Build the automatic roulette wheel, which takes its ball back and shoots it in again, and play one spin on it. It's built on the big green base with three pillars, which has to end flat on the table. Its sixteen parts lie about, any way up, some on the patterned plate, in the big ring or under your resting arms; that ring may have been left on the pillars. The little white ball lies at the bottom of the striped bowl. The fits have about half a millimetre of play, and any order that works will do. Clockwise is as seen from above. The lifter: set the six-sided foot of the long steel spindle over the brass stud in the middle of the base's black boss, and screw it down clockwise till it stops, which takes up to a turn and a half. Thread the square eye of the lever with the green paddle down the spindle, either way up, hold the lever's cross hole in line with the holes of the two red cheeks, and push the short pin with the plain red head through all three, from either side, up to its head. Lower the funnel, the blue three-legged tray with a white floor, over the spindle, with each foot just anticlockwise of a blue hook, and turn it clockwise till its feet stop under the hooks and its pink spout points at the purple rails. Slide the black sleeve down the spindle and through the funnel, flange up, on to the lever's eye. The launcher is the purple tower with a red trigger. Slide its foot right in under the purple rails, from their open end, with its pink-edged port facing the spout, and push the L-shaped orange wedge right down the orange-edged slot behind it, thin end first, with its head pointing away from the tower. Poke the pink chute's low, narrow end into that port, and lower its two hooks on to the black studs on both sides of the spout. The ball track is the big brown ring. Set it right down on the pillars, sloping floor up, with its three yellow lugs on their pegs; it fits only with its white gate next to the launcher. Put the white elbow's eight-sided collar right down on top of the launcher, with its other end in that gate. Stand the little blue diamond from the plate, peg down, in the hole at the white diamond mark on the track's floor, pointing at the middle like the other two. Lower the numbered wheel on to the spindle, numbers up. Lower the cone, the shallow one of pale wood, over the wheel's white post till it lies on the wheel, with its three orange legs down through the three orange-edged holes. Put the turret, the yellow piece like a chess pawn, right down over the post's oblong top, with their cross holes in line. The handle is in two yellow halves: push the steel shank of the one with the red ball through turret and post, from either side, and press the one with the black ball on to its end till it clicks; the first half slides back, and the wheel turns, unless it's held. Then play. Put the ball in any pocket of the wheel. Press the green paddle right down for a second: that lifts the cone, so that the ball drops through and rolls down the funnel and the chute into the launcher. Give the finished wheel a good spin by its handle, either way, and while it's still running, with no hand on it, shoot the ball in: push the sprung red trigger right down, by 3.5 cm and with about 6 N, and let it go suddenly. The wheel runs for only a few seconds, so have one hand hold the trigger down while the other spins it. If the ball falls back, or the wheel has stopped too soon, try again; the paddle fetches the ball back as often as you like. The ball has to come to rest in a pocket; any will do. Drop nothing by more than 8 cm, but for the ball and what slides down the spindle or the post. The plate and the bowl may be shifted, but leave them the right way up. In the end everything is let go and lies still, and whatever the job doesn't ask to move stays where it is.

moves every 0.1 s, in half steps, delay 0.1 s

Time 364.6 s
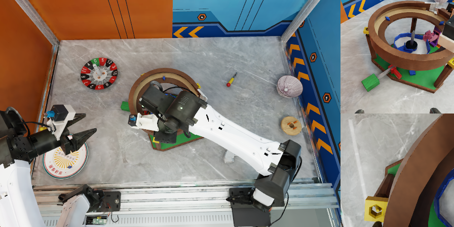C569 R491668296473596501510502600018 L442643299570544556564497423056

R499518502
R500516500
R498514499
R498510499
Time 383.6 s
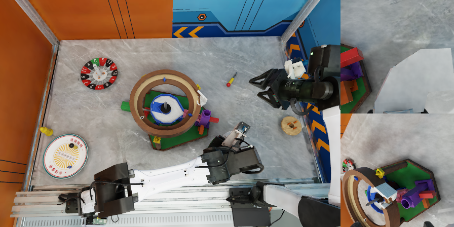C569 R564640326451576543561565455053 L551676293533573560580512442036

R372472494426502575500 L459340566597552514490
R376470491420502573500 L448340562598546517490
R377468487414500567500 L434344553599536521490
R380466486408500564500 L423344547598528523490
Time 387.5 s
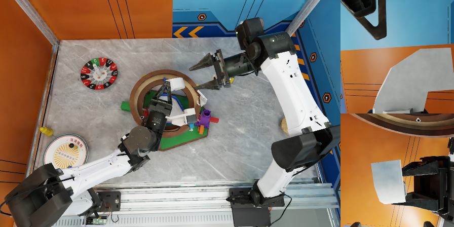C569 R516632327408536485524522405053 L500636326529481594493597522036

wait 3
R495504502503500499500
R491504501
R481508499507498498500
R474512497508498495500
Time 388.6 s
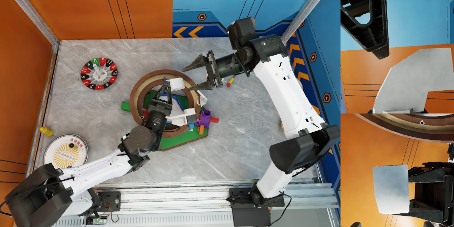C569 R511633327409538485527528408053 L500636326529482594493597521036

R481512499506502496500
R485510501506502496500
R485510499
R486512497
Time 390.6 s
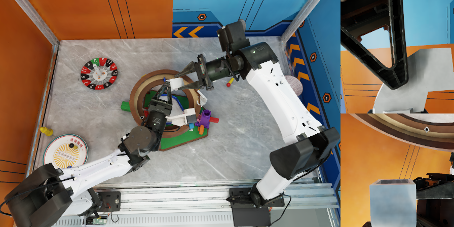C569 R505636327410540487527531409032 L500636326529482594493597521036

R500500500500500500471
R500500500500500500471
R500500500500500500471
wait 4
L500500500502500501514
L500500500502500501514
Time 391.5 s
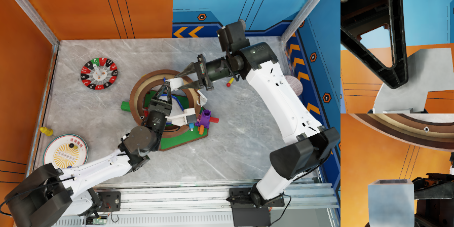C569 R505636327410540487527531409030 L500636326528482594493598521036

L500500500502500501513
hold
hold
L502504501
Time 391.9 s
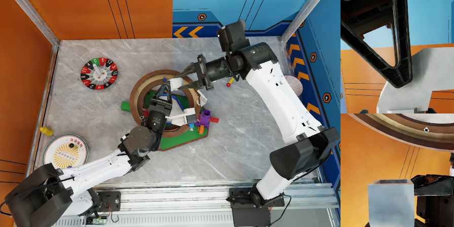C569 R505637327410541487527531409030 L500635326528481594494597522049

L502504501
L502506501
L502506501
L502506501
L502506501
L502506501
L502506501
L502506501
L502506501
L500504500
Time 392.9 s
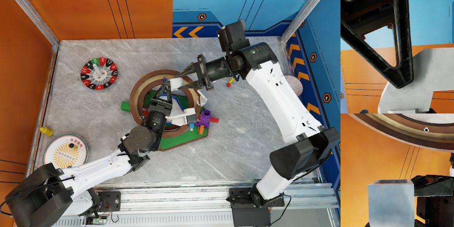C569 R505637327410541487527531409030 L500635326528480594493597522049

hold
L496504488
L494506475
L488506464
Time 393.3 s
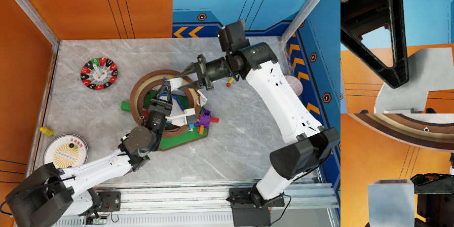C569 R505637327410541487527531409030 L500637325529482594492597522049

L483494460
L477488464502496494500
L476486472502494494500
L478484477503494492500
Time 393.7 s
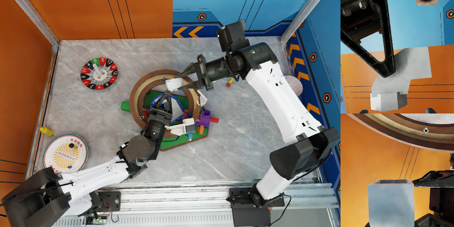C569 R505637327410541487527531409030 L500640320531483593491597521049

L480484480505494493500
L479484482505494493500
L479484482502494494500
L479482482503496492500
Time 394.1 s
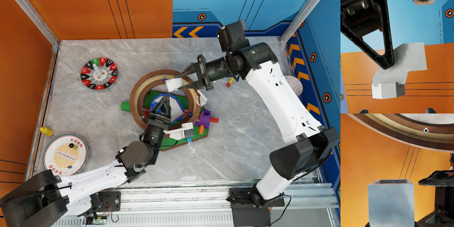C569 R505637327410541487527531409030 L499641317531483594491597521049

L482480485503496492500
L484484492502496494500
L487484495501496496500
L488484498501496496500
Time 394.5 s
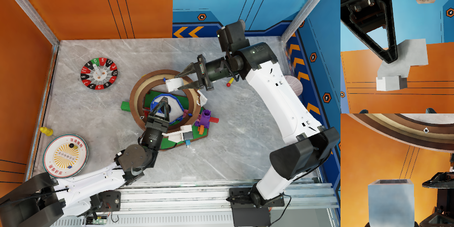C569 R505637327410541487527531409030 L498640315530482594492597521049

L488486498501496496500
L488488498
L490490498
L494494498
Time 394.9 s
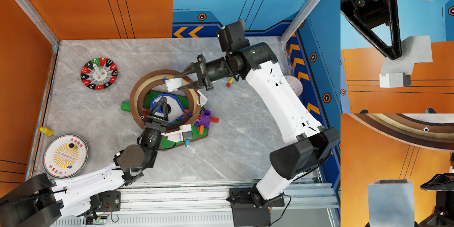C569 R505637327410541487527531409030 L497638315529481594493597522049

hold
hold
hold
hold
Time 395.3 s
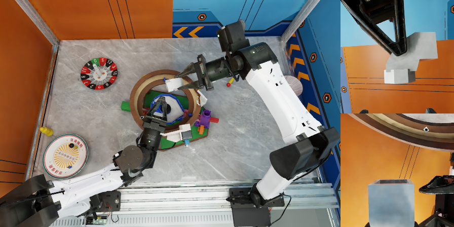C569 R505637327410541486527531409030 L496638314528480594493597522049

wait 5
R505492493507498498490 L491494514494502504500
R510486484515496495490 L482488525490504509500
R521484471539490487490 L456478539473510516500
R530482460559484477490 L435468551462514518500
R536500460583474464490 L418484543441520515500
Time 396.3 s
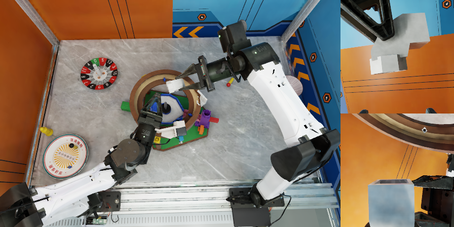C569 R506635325411543487530538412030 L490636318529488595487598516049

R538520465595466456490 L417520529424524511500
R542542477600458447490 L426572509406526502500
R549556488602452443490 L430602494395526491500
R558562492597448438490 L436600464391520473500
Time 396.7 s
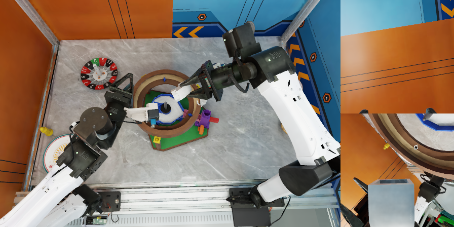C569 R510634318420559497550565443030 L472630326531515594485598489049

R565564492595444432490 L439578439394514457500
R571560492590438429490 L450548416401506445500
R575556493586436427490 L457530401406500436500
R582552498579432424490 L464522393411494429500
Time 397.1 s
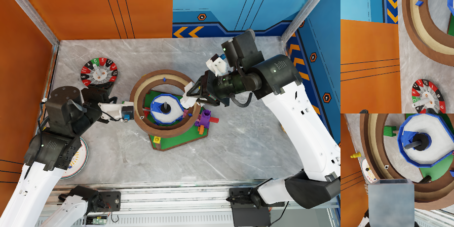C569 R517639316437577509576564492030 L457640322537551578502583445049

R585552499574430420490 L470520391413488424500
R581562511567432422490 L473522399420484416500
R579574518558434423490 L477520404427482407500
R566588528546446434490 L485506418440478402500
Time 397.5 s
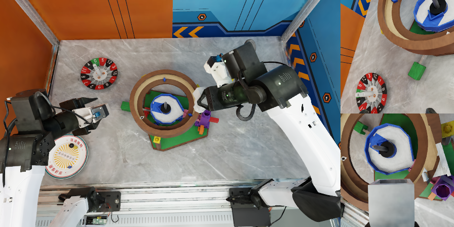C569 R527645314457588521587533537030 L446644310547563561535551421049

R550590539539456446490 L494494430450478397500
R533580538529472462490 L507488445463482410500
R520564533522482474490 L513480458474488425500
R511538529518490485490 L521478471486496446500
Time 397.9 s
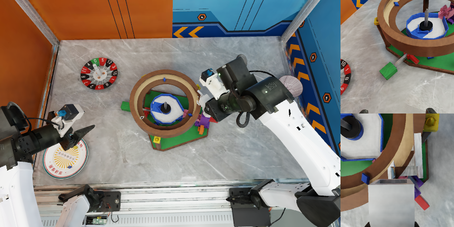C569 R534659315472593525581509558030 L439646301560554558562514423049

R506524524516496491490 L521480482490500462500
R508514518512498491490 L519486488493504474500
R510510514510500491490 L515490493493502478500
R510510512508500490490 L513492494494502481500
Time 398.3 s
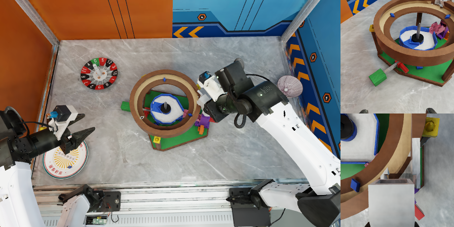C569 R534662317472592528579505561030 L440644299566548558564504423049

R512510509506502489490 L510490495495502483500
R512512507506502489490 L508492495497502486500
R512512507503502491490 L505494498497500490500
R509510503503502492490 L503496499
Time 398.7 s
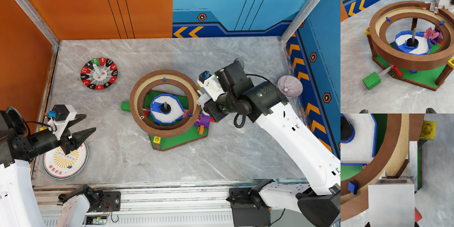C569 R534662318474592529579503561030 L442643299569545556564498423049

R505506504502500494490
R503504503
hold
hold
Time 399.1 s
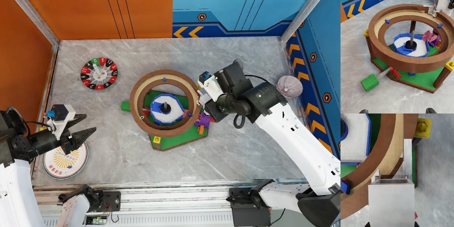C569 R535663318476592531579500561030 L442643299570544556564497423049

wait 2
R496504499
R494506498499502502490
R496506499
R496506499
hold
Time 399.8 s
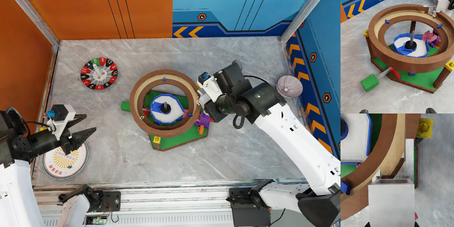C569 R535663318476592531579500562030 L442643299570544556564497423049

hold
hold
hold
hold
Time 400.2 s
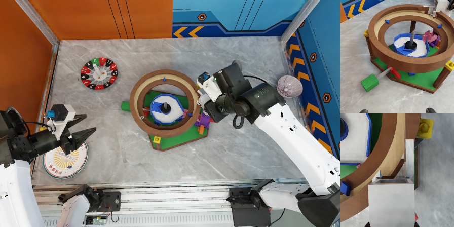C569 R535663318476592531579500561030 L442643299570544556564497423049

hold
R500504500
R500506500
R500512500
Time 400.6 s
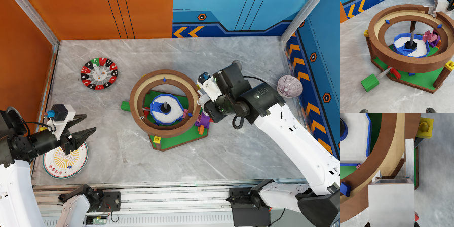C569 R535664318476592531579500561030 L442643299570544556564497423049

R500516500
R502518501
R499516502
R499506504
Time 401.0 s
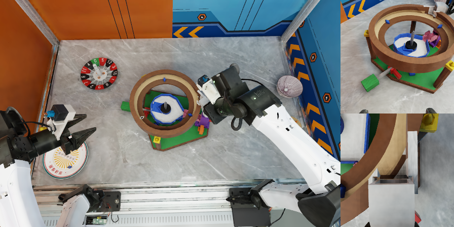C569 R535667318477593530580500561030 L442643299570544556564497423049

R499504504
R499508502
R501506503
R500506500
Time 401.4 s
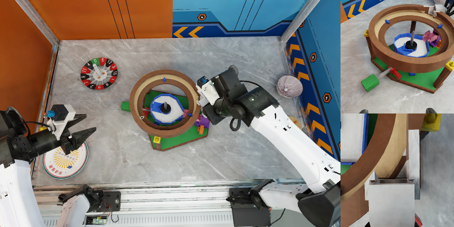C569 R535670318477592530580500561030 L442643299570544556564497423049

R499502502
hold
hold
hold
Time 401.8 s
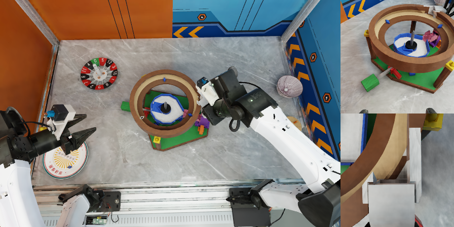C569 R534671318476592530580500561030 L442643299570544556564497423049

hold
R502498501500500500514
R502498501500500500509
R502498501500500500507
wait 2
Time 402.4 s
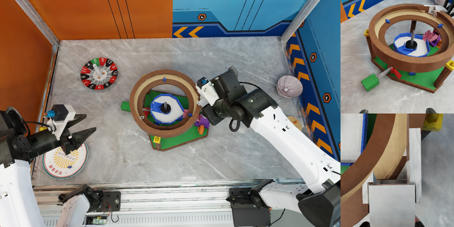C569 R534671318476592531580500561038 L442643299570544556564497423049

hold
R503490497 L491508501491494497500
R505482493 L482516502481486495500
R521462484500496506500 L463536503458468487479
R536444473501492515500 L449552505439454482479
R557428459507480532500 L436566500424440474489
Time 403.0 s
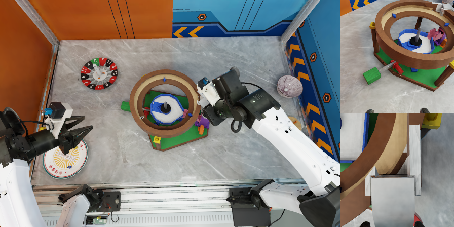C569 R536668317475592531579501561038 L438645300566548558571488430034

R569424444513470547500 L431574496415432471500
R563432427524458556500 L428576487411426470500
R545438416536448560500 L429576478411422470500
R520438416550444556500 L430574470413418470500
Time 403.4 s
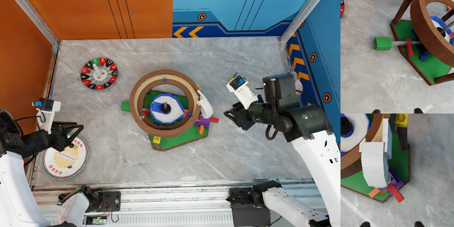C569 R551655311455579541576509565038 L427656300553563556585458468029

R506432419564446553500 L431574462415416471500
R488440434557452542500 L433572456415414471500
R481450448550460533500 L435570451417412472500
R473468469530468524500 L438568443418410474500
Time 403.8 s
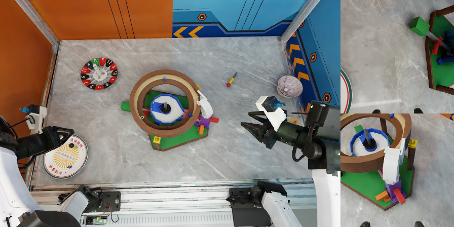C569 R558646301434553554563501577038 L415666296540578548580444523029

R475486480513476517500 L440564438420408475500
R483494489502484513500 L442562430421406478500
R488498493498488512500 L446558425422404480500
R491500497494492511500 L453554419421402482500
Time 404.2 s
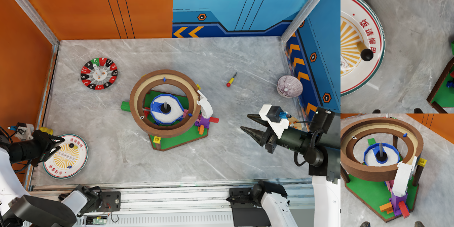C569 R556642298427544552556494583038 L405675288531589534551454573029

R492502497492494510500 L457550414421402484500
R494504498493496508500 L464552417428410487500
R497502497496498505500 L472552419433418491500
R497500497 L490554441449442494500
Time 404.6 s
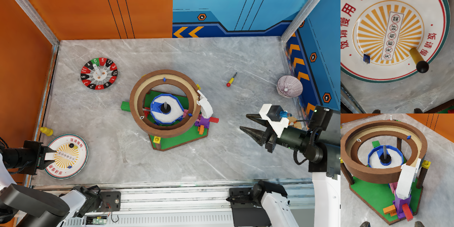C569 R555643298424542550553497584038 L397683278525595516507481598029

L499556461465462498500
L504548478479478499500
L507538488487488500500
L502520494492494499500
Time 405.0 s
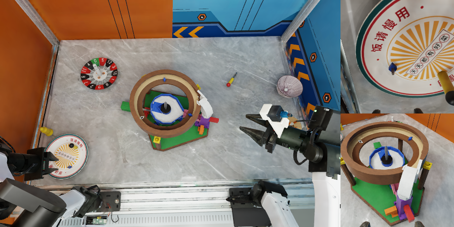C569 R555642298423542549553498585038 L397691272525597507487496599029

L502512494492496499500
L503506492492498497500
L505504491491500497500
L508504490491500495500
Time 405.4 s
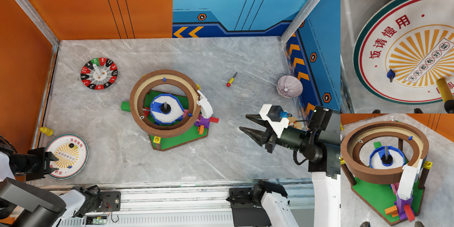C569 R555643298423542549553498585038 L396692273523597508484496599029

L508504490491500495500
L508502490493500495500
L509500493494500498500
L508498495
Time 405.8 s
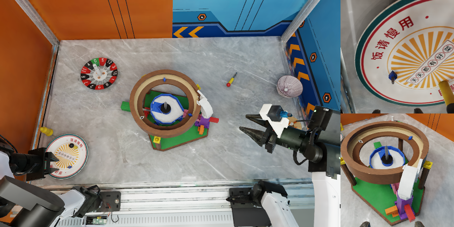C569 R555643298423542549553499585038 L396693272524597506484498599029

L506498494
L504498495
L503498497
hold
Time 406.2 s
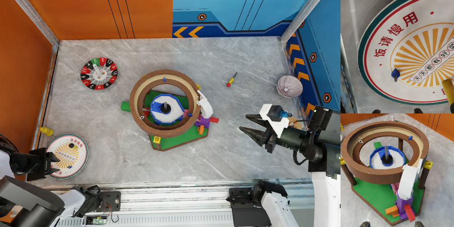C569 R555643298423542549553499585038 L397693272525597504484500599029

hold
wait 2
L506514502
L511528504
L511538506
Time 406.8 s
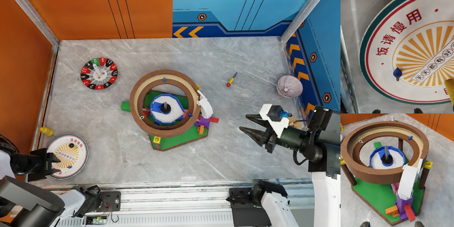C569 R555643298423542549553499585038 L398694271526596503484501599029

L502538511
L495534515506500506500
L493528514506500506500
L491526514505498504500
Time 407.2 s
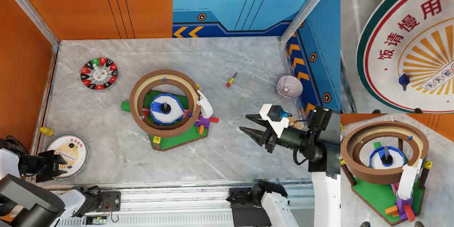C569 R555643298423542549553499585038 L401699271527596502485502599029

L491522514505498504500
L493522512
L495522513
L498522512
